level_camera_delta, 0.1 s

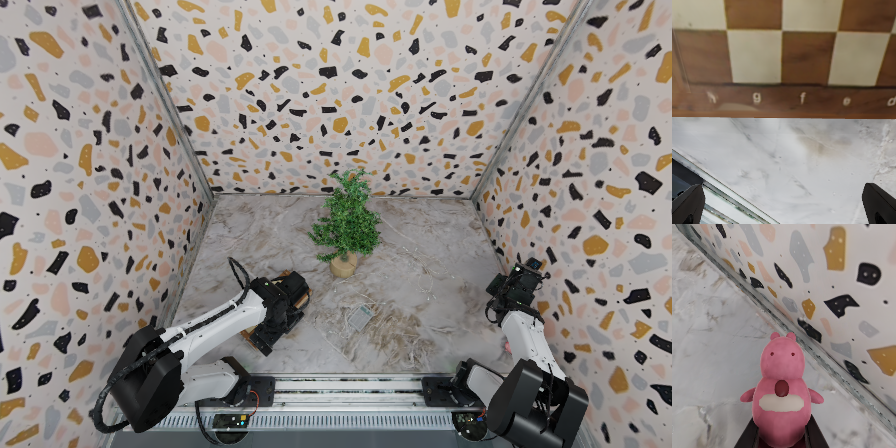R 551 751 391, 54 61 57, 73 0 -69, 27. L -129 812 261, 0 100 -1, 62 1 78, 92. Camera 873, 3 77 64, 100 -4 0

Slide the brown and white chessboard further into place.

R468499492500480500495 L495509507509504509500
